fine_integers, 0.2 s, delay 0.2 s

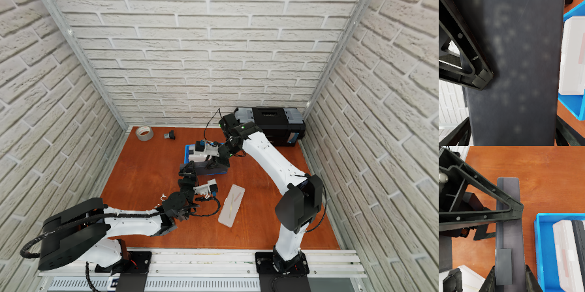R 311 -13 234, -8 67 -74, 99 12 -1, 26. L 303 48 209, 99 -12 0, 0 -1 -100, 86. Camera -48 -57 800, 63 0 -78, 0 -100 1
31058,-1264,23383,-16688,-18745,-6405,2620,30287,4759,20870,-11565,12927,-13096,8597

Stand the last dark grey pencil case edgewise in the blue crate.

32741,-1123,23352,-16634,-18735,-6540,0,27622,5122,19633,-12334,12961,-12424,8680
